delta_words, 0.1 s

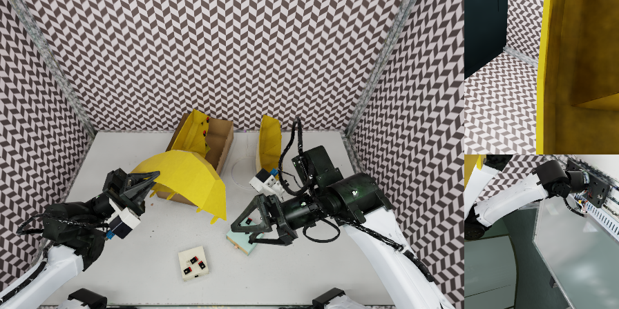R 28 516 227, -89 42 -19, 40 90 14, 94. L -166 469 332, 86 -41 30, 47 87 -17, 3. Camera 870, 0 77 64, 100 0 0

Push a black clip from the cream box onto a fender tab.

R right 2 down 49 near 8 tipaway 5 ccw 3 tipright 13 open 1 L left 18 up 21 away 15 tipnear 8 tipright 12 close 3
